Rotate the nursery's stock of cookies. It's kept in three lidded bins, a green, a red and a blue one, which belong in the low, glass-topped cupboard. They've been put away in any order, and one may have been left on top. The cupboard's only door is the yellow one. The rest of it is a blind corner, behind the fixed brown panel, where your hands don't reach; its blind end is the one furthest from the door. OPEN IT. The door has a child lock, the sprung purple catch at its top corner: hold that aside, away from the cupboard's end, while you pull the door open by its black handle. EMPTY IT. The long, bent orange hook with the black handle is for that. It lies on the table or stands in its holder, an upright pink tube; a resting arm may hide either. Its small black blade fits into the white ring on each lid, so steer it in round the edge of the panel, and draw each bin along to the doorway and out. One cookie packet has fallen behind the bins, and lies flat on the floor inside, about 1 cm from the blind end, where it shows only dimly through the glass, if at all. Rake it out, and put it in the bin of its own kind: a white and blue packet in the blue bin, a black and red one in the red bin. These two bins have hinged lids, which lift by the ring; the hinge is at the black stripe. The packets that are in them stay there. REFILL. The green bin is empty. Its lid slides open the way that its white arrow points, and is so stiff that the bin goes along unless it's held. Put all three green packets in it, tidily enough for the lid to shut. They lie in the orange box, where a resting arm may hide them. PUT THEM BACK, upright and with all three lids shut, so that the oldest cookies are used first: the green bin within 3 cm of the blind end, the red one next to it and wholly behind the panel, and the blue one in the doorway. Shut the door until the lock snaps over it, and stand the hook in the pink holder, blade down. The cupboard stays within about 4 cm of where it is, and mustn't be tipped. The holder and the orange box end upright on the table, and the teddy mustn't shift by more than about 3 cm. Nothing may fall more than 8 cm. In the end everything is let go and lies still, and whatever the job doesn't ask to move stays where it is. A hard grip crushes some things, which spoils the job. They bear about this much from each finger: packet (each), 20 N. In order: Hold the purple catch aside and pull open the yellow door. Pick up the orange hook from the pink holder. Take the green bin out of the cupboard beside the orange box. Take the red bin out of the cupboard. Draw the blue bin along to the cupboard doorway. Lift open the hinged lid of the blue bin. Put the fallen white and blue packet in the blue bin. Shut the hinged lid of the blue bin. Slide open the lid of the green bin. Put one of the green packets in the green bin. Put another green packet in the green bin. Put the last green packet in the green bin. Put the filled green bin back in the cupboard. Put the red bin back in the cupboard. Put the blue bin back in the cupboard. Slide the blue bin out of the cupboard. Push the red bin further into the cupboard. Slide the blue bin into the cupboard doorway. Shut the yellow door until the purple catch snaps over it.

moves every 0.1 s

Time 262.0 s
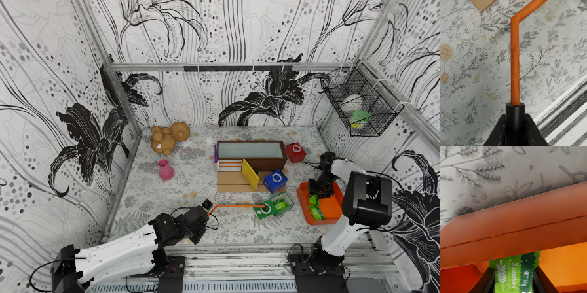C550 R608719356499600496597500476039 L479707318528588539576504436017

R476452498503518499500
R467463492501522500500
R464470489499526501500
R464475488500528501500
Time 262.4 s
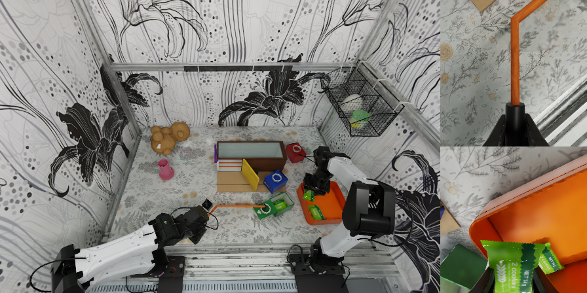C550 R598710355499600498591500459039 L479707318528588539576504436017

R464478490501529500500
R464481491501529500500
R465485490501530500500
R466490489501530500500
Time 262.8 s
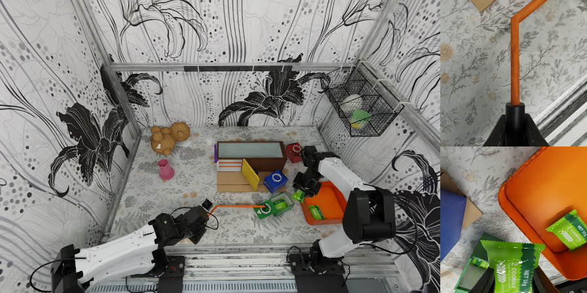C550 R586706352499600498578500438039 L479707318528588539576504436017

R467492489501530499500
R469496489501530500500
R474499490500528500500
R479500492501525500500
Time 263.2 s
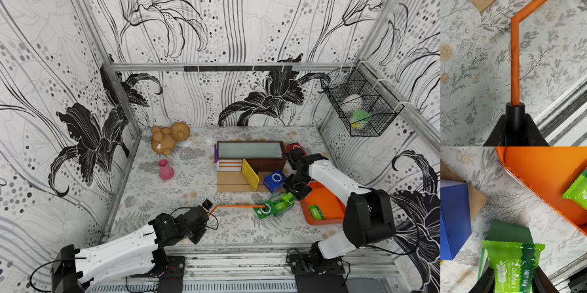C550 R576707349499600498561499421039 L479707318528588539576504436017

R483499495502520500500
R486499497502516500500
R488499498502512500500
R490498499502510500500
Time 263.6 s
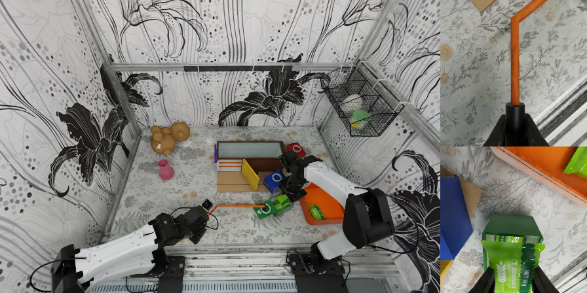C550 R572708347499600498548499413039 L479707318528588539576504436017

R491499499502508499500
R491500499502507499500
R492501498501506499500
R494500498501505499500
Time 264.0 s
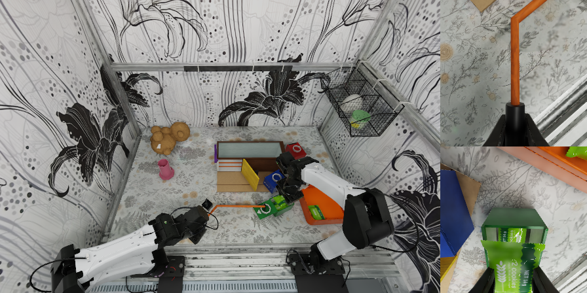C550 R569708347499600498543499410039 L479707318528588539576504436017

R497499499501503499500
hold
hold
hold
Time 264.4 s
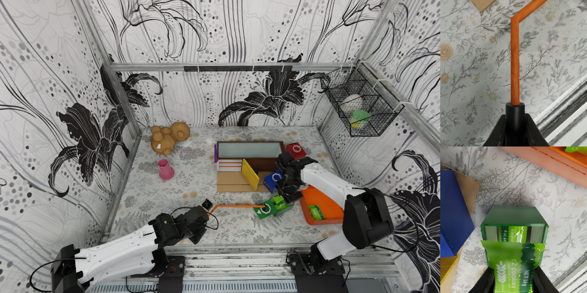C550 R568708347498600499541499409039 L479707318528588539576504436017

R499501501
R499503503502500500500
R500508503
R501512503
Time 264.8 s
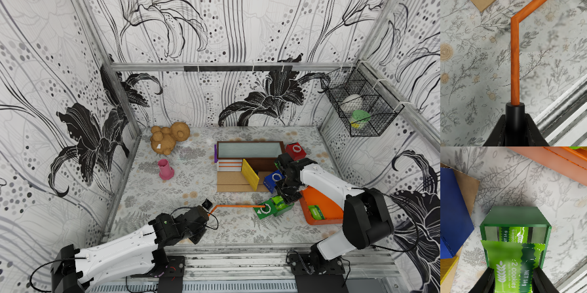C550 R568710346498600499541500409039 L479707318528588539576504436017

R501512503
R501512503
R501510502500500499500
R502508501
